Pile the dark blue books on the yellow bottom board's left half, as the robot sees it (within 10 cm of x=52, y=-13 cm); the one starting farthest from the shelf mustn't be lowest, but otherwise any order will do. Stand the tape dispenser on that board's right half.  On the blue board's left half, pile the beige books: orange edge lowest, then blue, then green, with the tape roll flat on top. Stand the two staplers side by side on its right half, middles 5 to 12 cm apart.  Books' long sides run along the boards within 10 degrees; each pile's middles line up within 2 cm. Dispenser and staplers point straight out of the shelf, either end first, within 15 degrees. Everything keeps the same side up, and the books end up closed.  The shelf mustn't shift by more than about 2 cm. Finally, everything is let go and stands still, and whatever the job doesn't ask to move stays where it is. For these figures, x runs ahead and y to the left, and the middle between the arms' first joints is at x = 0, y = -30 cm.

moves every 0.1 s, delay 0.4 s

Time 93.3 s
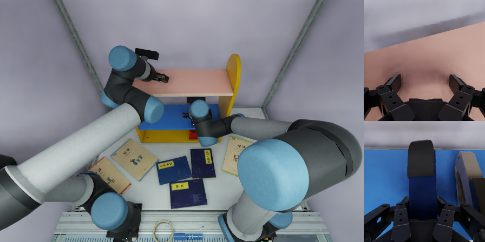C550 R511679405500582557600501500032 L466619412524573564594500466078

R501499507 L500509499
R500500506 L500509499
R500500506 L500509499
R500501505 L500509499
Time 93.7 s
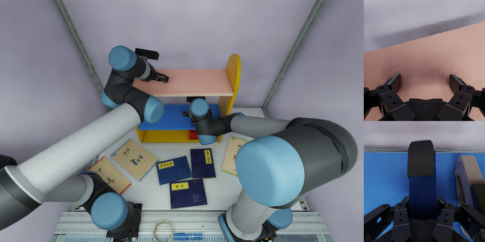C550 R511679407499582557600501500032 L466619412524573564594500466078

R500501505 L500509499
R500501505 L500509499
R500501505 L500509499
R501501505 L500509499
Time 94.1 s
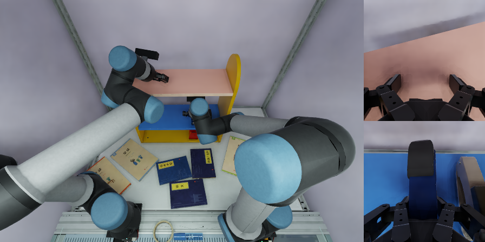C550 R511680408500582557600501500032 L466619412524573564594500466078

R501501505 L500509499
R501501505 L500509499
R500501505 L500509499
R500501504 L500509499
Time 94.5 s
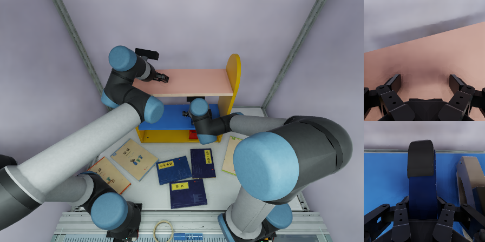C550 R511681408500582557600501500032 L466619412524573564594500466078

R500500504 L500509499
R500499503501500500523 L500509499
R500499503501500500523 L500509499
R500498503501500500523 L500509499
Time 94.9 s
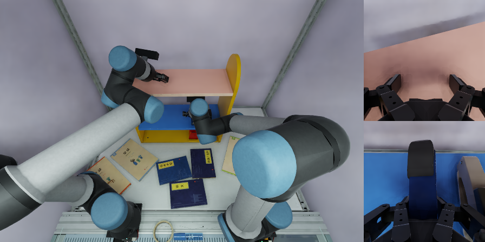C550 R511682409499582557600501500032 L466619412524573564594500466078

R501498503501500500523 L500509499
R501499502500500500523 L500509499
R501499501500500500510 L500510499
L500509499
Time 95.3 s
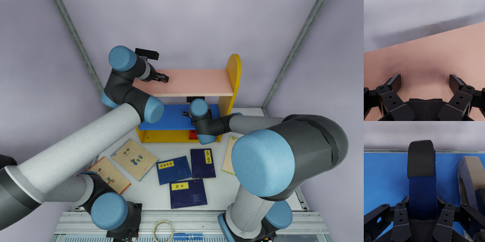C550 R511682409499582557600501500033 L466619412524573564594500466078

L500509499
L500509499
L500509499
L500509499
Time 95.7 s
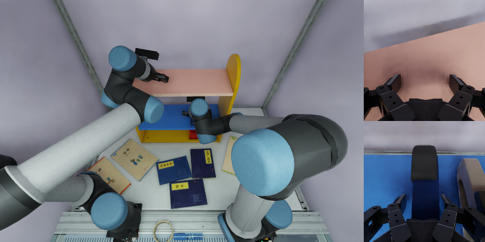C550 R511681410499582558600501500055 L466619412524573564594500466078

L500509499
L500509499
L500510499
L500509499
L500509499
L500509499
L500509499
L500509499
L500509499
L500509499
R500500494 L500509499
R500499488 L500509499
R500498482 L500509499
R500498478 L500509499
R500498476 L500509499
R500498475 L500509499
R500498475 L500509499
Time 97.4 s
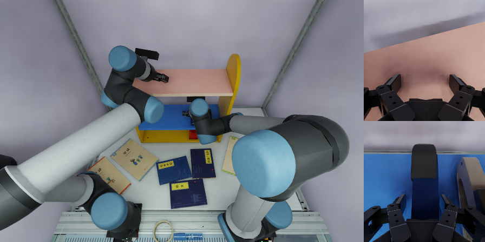C550 R511681408499582557600501500056 L466619412524573564594500466078

R500498476 L500509499
R500485466 L500509499
R500472456 L500509499
R500454450 L500509499
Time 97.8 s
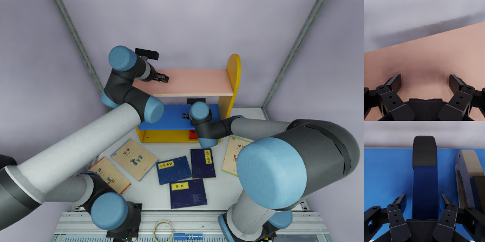C550 R511680403499582558600501500056 L466619412524573564594500466078

R501440447 L500509499
R501450459 L500509499
R501464471 L500509499
R501479484 L500509499
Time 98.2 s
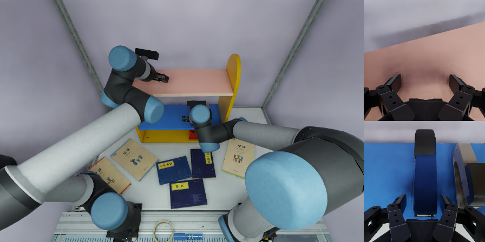C550 R510676394499582558600501500056 L466619412524573564594500466078

R500489492 L500509499
R500495497 L500509499
L500509499
R500503503 L500509499
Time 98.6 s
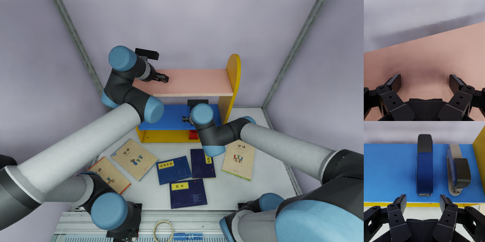C550 R511664385499582557600501500056 L466619412524573564594500466078

R500504504 L500509499
R500504504 L500509499
R500504504 L500509499
R500503502 L500509499
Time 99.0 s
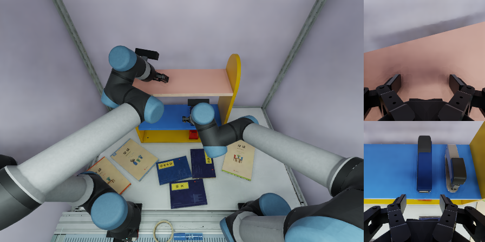C550 R511662383499582557600501500056 L466619412524573564594500466078

R500502501 L500509499
L500509499
L500509499
L500509499
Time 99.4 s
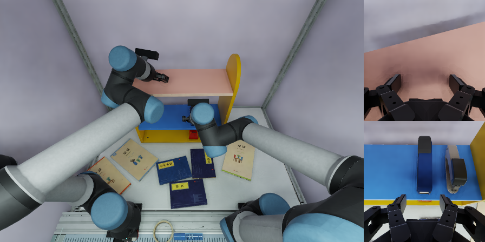C550 R511663384499582558600501500056 L466619412524573564594500466078

L500509499
R498502498499499499500 L500509499
R492507494498495497500 L500509499
R483515489497488494500 L500509499
R472524482495480490500 L500509499
R461534473493471486500 L500509499
R452544464491463482500 L500509499
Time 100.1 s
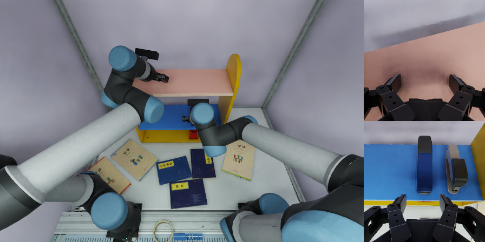C550 R510664384499582557600500501056 L466619412524573564594500466078

R445553454490456479500 L500509499
R442560445489450477500 L500509499
R440565437488445476500 L500509499
R442567429488442476500 L500509499
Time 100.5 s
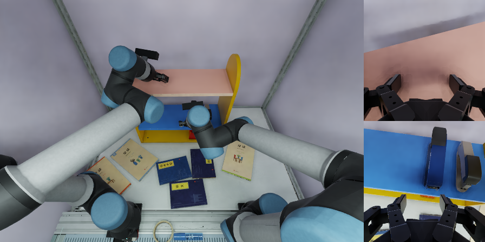C550 R503669380497585553598492518056 L466619412524573564594500466078

R445568424488440476500 L500509499
R450568420488440477500 L500509499
R456565419489442478500 L500509499
R463561421490445480500 L500509499
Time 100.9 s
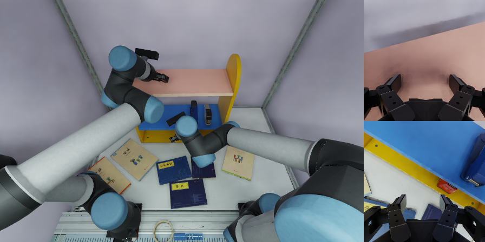C550 R489683367493590543579478558056 L466619412524573564594500466078

R471555426491450482500 L500509499
R478548434492456485500 L500509499
R484540445494464488500 L500510499
R490530459495473491500 L500509499
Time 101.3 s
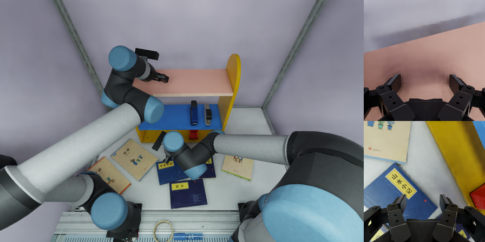C550 R477699349492595531537474589056 L466619412524573564594500466078

R494520472497483494500 L500509499
R497512483498490496500 L500509499
R499507490499495498500 L500509499
R500504494 L500509499
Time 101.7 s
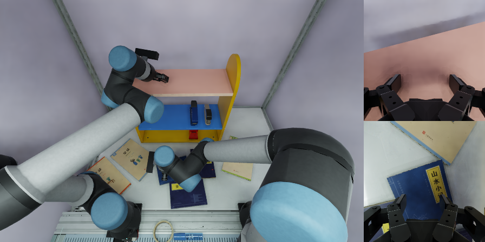C550 R471709334495597523501478597056 L466619412524573564594500466078

R501502497 L500509499
R501502498 L500509499
R501502498 L500509499
L500509499
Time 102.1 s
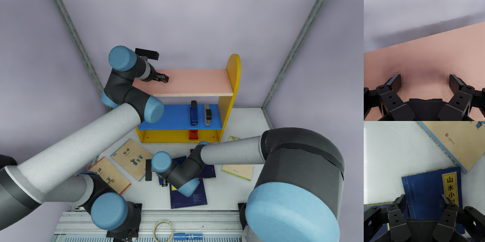C550 R470712331495598521493479597056 L466619412524573564594500466078

L500509499
L500510499
L500509499
L500509499
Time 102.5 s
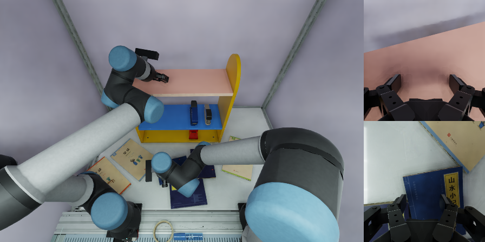C550 R471712330496598520492479598056 L466619412524573564594500466078

L500509499
R500503501500500500506 L500509499
R500506500500500500506 L500509499
R501509500500500500506 L500509499
R501510500500500500506 L500509499
R501511500 L500509499
R501510500 L500509499
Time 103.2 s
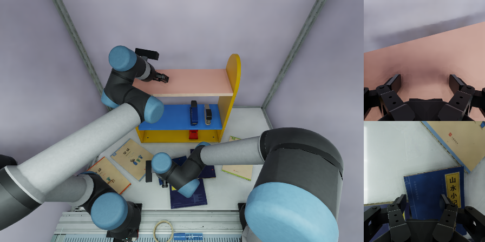C550 R471713330496598520492479598056 L466619412524573564594500466078

R501510500 L500509499
R501507500 L500509499
R501507500 L500509499
R501506500 L500510499
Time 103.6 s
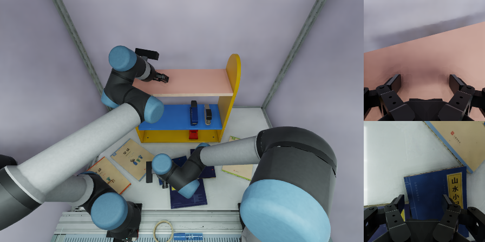C550 R471715330496598520492479598062 L466619412524573564594500466078

R501506501 L500509499
R501506501 L500509499
R501506501 L500509499
R500505501 L500509499
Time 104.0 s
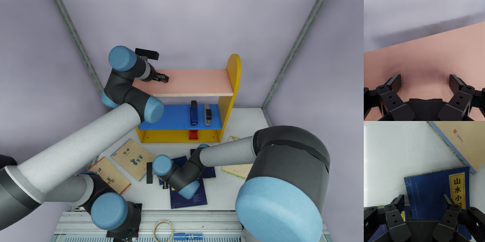C550 R471717330496598520492479598062 L466619412524573564594500466078

R500505501 L500510499
R500504501 L500509499
R500504500 L500509499
R501504500 L500509499
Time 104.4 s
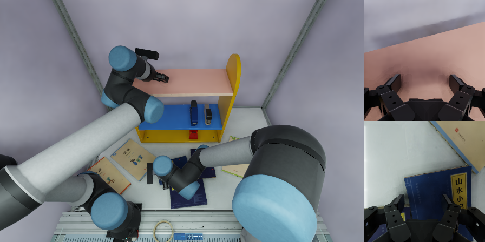C550 R471719330496598520492479597062 L466619412524573564594500466078

R501504500 L500509499
R501505500 L500509499
R500505501 L500509499
R500505501 L500509499
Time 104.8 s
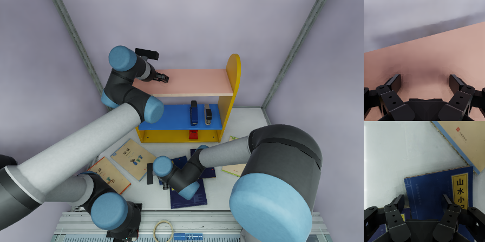C550 R471720330496598520492479597062 L466619412524573564594500466078

R500504501 L500509499
R500503501 L500509499
R500502500 L500509499
L500509499
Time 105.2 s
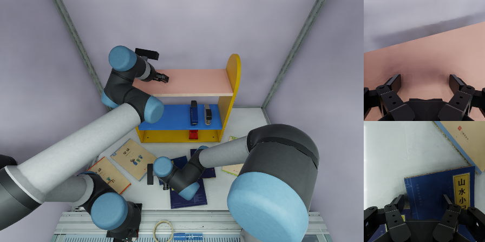C550 R471721330496598520492479597062 L466619412524573564594500466078

L500509499
L500509499
L500509499
L500509499
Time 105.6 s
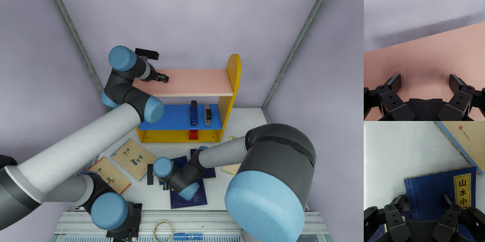C550 R471722330496598520492479598062 L466619412524573564594500466078

L500509499
L500509499
R500500500 L500509499
R500501500 L500509499
L500509499
R500502500 L500509499
R500502500 L500509499
R500502500 L500509499
R500502500 L500509499
R500502500 L500509499
R500502501 L500509499
R500500500 L500509499
L500509499
L500509499
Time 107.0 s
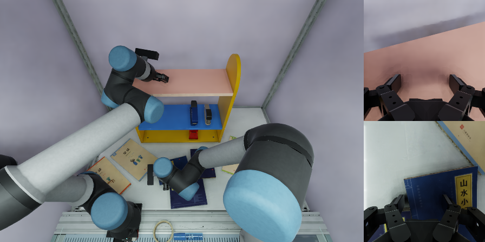C550 R471722330496598520492479598062 L466619412524573564594500466078

R500498499 L500509499
R500497499 L500509499
R500496498 L500509499
R500496498 L500510499
R500497499 L500509499
R500497499 L500509499
R499496503 L500509499
R499495506 L500509499
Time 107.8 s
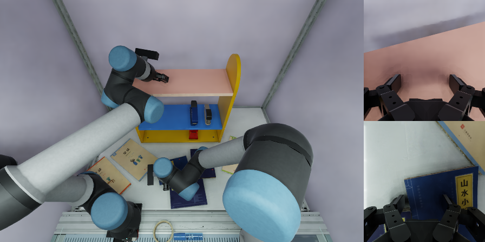C550 R471722330496598520492479598062 L466619412524573564594500466078

R500495512500502500500 L500509499
R501496517500504500500 L500509499
R503497521500507501500 L500509499
R504497524500509501500 L500509499
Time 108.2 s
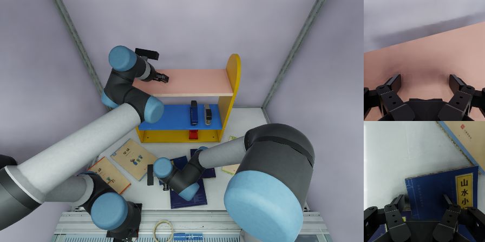C550 R471722329496598520492480598062 L466619412524573564594500466078

R506498524500511501500 L500509499
R507498525500513500500 L500509499
R509499524500514500500 L500509499
R510499524501514500500 L500509499
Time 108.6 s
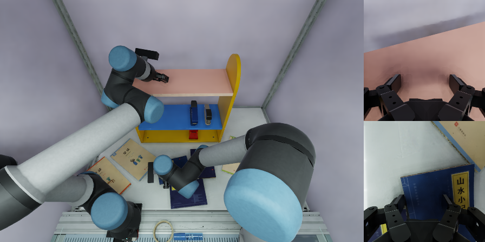C550 R472721333497598520496480598062 L466619412524573564594500466078

R512500524501514500500 L500509499
R512500523501514500500 L500509499
R513500523500513500500 L500509499
R513500523500512500500 L500509499
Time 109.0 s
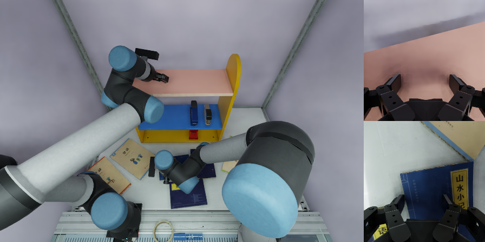C550 R474721338499598520506480598062 L466619412524573564594500466078

R513500523500510500500 L500509499
R513500523500509500500 L500509499
R512500523500507500500 L500509499
R511500523500506500500 L500509499
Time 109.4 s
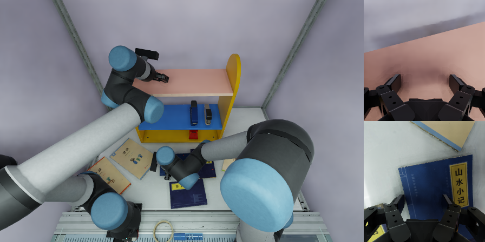C550 R477721343501598521517479596062 L466619412524573564594500466078

R509500519500504500500 L500509499
R508500518 L500509499
R507500517 L500509499
R506500516 L500509499
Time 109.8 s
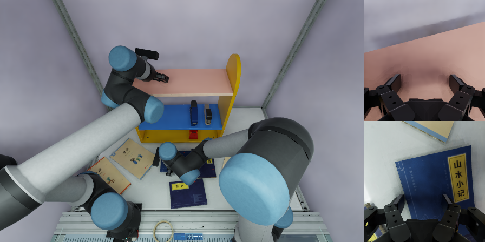C550 R480721348502598520523480595062 L466619412524573564594500466078

R506501516 L500509499
R505501516 L500509499
R505500515 L500509499
R504500514 L500509499
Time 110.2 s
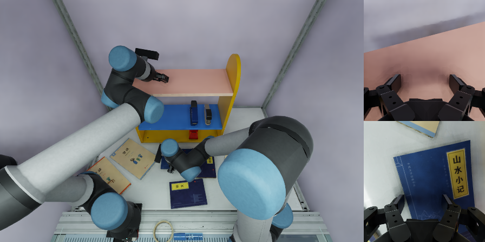C550 R483721351503598520525480595062 L466619412524573564594500466078

R503500513 L500509499
R503500513 L500509499
R502500512 L500509499
R502500511501499500500 L500509499
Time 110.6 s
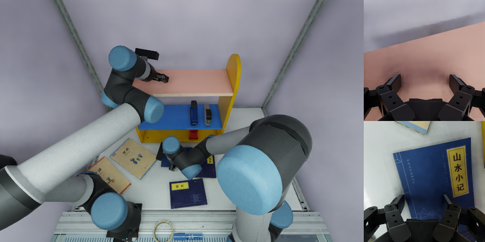C550 R484721354503598520525480595062 L466619412524573564594500466078

R502500511 L500509499
R501500510 L500509499
R501500509 L500509499
R501500508 L500509499
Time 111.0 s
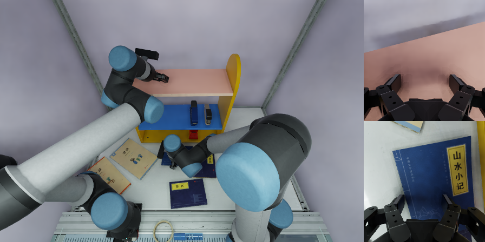C550 R485721357503598520525480595062 L466619412524573564594500466078

R501500508 L500509499
R501500508 L500509499
R501500508 L500509499
R500500508500499501500 L500509499
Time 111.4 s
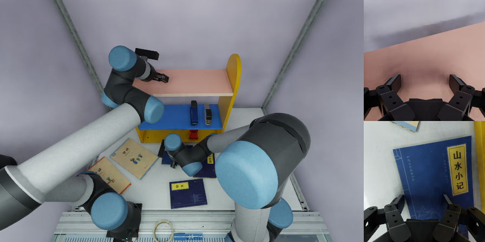C550 R486721358503598521524479595062 L466619412524573564594500466078

R500500507 L500509499
R500500507 L500509499
R500500507 L500509499
R501500507 L500509499
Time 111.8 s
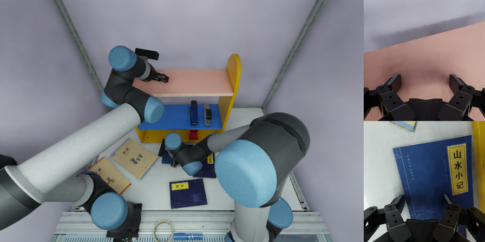C550 R486721359503598521524479595062 L466619412524573564594500466078

R501500507 L500509499
R501500507 L500509499
R500500507 L500509499
R500500506 L500509499
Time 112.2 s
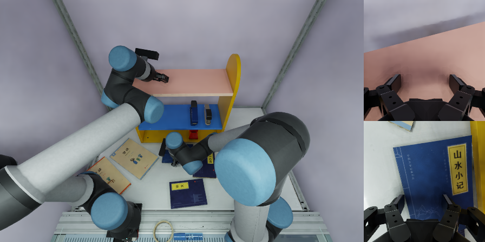C550 R486721360502598520524480595062 L466619412524573564594500466078

R499500505 L500509499
R499500504 L500509499
R499500504 L500509499
R499500504 L500509499
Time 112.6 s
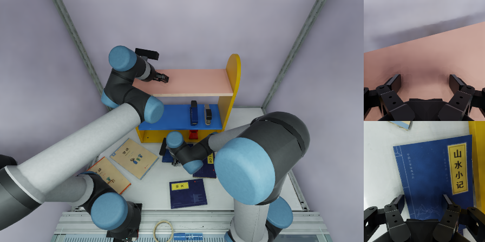C550 R487721361502598520524480595062 L466619412524573564594500466078

R499500503 L500509499
R499500503 L500509499
L500509499
L500509499
L500509499
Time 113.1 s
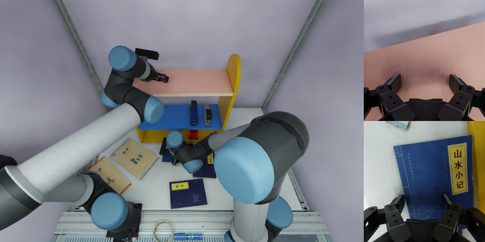C550 R487721362502598521524480595062 L466619412524573564594500466078

L500509499
L500509499
R501500500 L500509499
R502501501500500501500 L500509499
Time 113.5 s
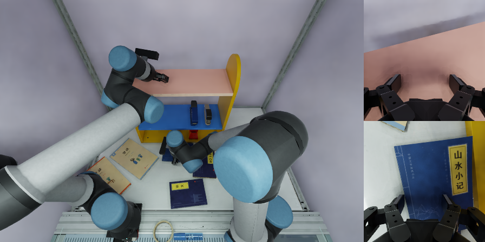C550 R487721362502598521524479595062 L466619412524573564594500466078

R503501502 L500509499
R504502502500500502500 L500509499
R504501502 L500509499
R505501502 L500509499
R505501502 L500509499
R505500502 L500509499
R505500502 L500509499
R505500502 L500509499
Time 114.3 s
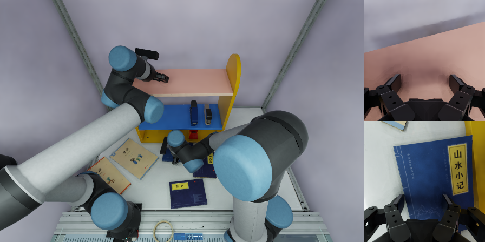C550 R487721363500598520524480595062 L466619412524573564594500466078

R505500502 L500509499
R505499502 L500509499
R505499502 L500509499
R505499502 L500509499
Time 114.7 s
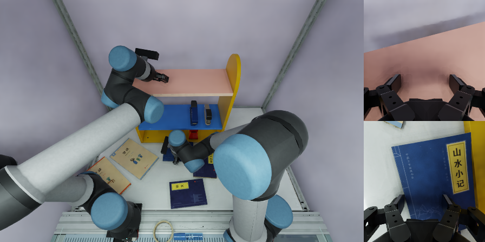C550 R488721363500598520524480595062 L466619412524573564594500466078

R504499502 L500509499
R504498503 L500509499
R503498503 L500509499
R503498503 L500509499
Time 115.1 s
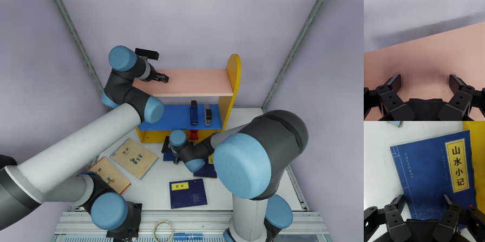C550 R489721364500598520524480595062 L466619412524573564594500466078

R503498503 L500509499
R503498503 L500509499
R503498503 L500509499
R503498503 L500509499
R503498503 L500509499
R503498503 L500509499
R503498502 L500509499
R503498503 L500509499
R503499504 L500509499
R503497504 L500509499
R503496504 L500509499
R503494504 L500509499
R503492504 L500510499
R503491505501500505500 L500510499
R502490505501499510500 L500509499
R502491505501498516500 L500509499
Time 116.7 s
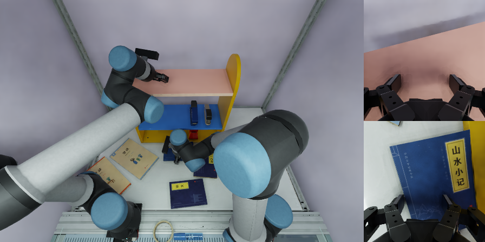C550 R489722364500598520524481595062 L466619412524573564594500466078

R502492505501497520500 L500510499
R501492505502496522500 L500510499
R501492505502496523500 L500510499
R500492505503494524500 L500509499
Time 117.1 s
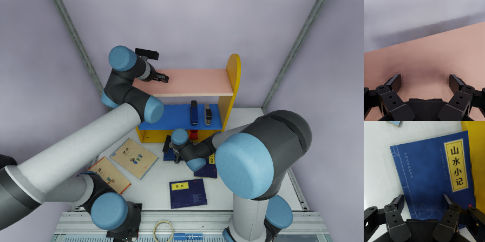C550 R489720364495598519524482596062 L466619412524573564594500466078

R500492505503492524500 L500510499
R497492505504488522500 L500510499
R495492504506485521500 L500510499
R492491503508483514500 L500509499
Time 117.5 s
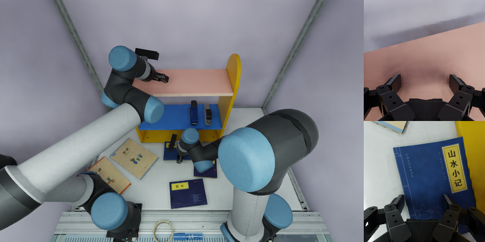C550 R489720364477595519523487596062 L466619412524573564594500466078

R490491503510481508500 L500510499
R491490502513483503500 L500510498
R493489501516486500500 L500510498
R496488500521491499500 L500510498
